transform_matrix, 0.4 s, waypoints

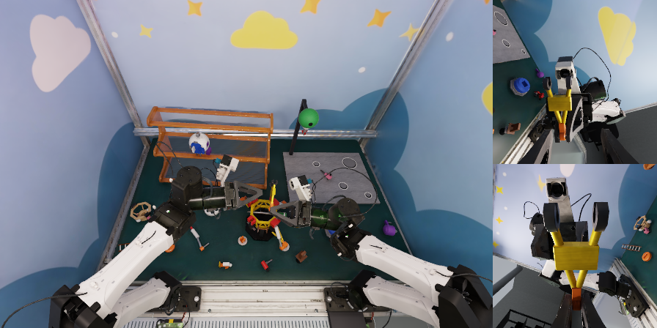R 170 -16 307, 10 99 13, 35 9 -93, 8. L 198 35 347, 16 -98 -8, -40 -14 91, 49. Camera -138 74 882, 64 -2 -77, 0 -100 2
right matrix: 0.934 0.345 0.096 0.170 -0.135 0.090 0.987 -0.016 0.332 -0.934 0.131 0.307; gripper: 0.008
left matrix: 0.904 -0.396 0.161 0.198 0.116 -0.137 -0.984 0.035 0.412 0.908 -0.078 0.347; gripper: 0.049

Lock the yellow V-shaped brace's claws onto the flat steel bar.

right matrix: 0.916 0.396 0.069 0.162 -0.131 0.130 0.983 -0.020 0.380 -0.909 0.171 0.317; gripper: 0.000
left matrix: 0.904 -0.397 0.160 0.199 0.115 -0.135 -0.984 0.035 0.413 0.908 -0.077 0.348; gripper: 0.050
